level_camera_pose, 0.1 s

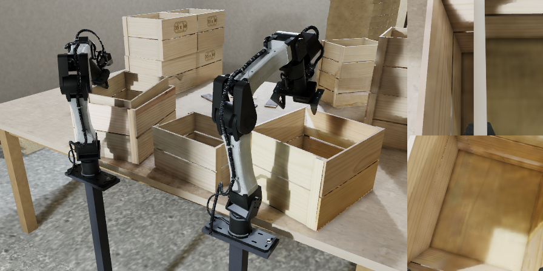R 290 373 1075, 27 87 42, 84 0 -54, 94. L -421 434 1540, 23 74 63, 92 4 -38, 7. Camera 687, 0 40 92, 100 0 0
R572593519527587542584500446094 L395608635523574563592504462007

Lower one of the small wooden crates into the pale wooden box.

L394613639513573567594513468000
